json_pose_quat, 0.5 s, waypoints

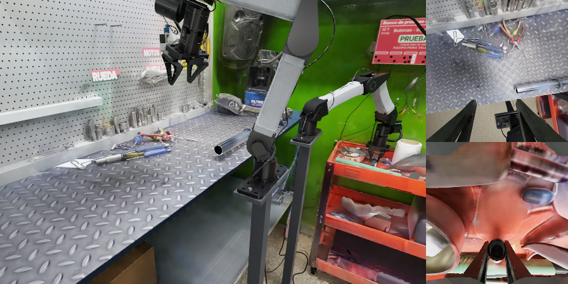R -263 -610 -195, 1 1 -100, -100 9 -1, 28. L 247 282 267, 41 -7 -91, -17 -99 0, 65. Camera -231 826 352, 53 -77 -36, -83 -56 0
{"right": {"position": [-0.263, -0.610, -0.195], "rotation": [0.010, -0.676, 0.737, 0.001], "gripper": 0.028}, "left": {"position": [0.247, 0.282, 0.267], "rotation": [0.018, 0.974, -0.083, 0.210], "gripper": 0.065}}

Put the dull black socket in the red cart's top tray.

{"right": {"position": [-0.265, -0.611, -0.191], "rotation": [0.009, -0.676, 0.737, 0.001], "gripper": 0.043}, "left": {"position": [0.246, 0.282, 0.267], "rotation": [0.017, 0.974, -0.083, 0.210]}}
